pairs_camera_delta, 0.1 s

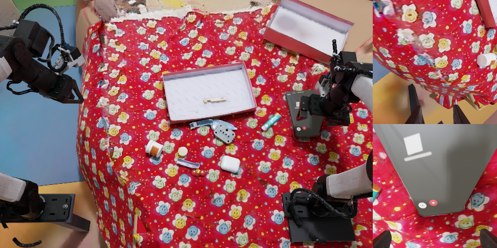R 393 -12 914, -8 42 90, 98 18 1, 94. L -307 -71 820, 39 36 85, 83 25 -49, 34. Camera 894, 1 -43 -90

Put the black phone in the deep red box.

R: position x=+1 y=+8 z=+21 rotation rx=+0.1 ry=+2.3 rz=-1.0 | L: position x=+0 y=+0 z=+0 rotation rx=-0.1 ry=-0.2 rz=+0.0 grip=+1
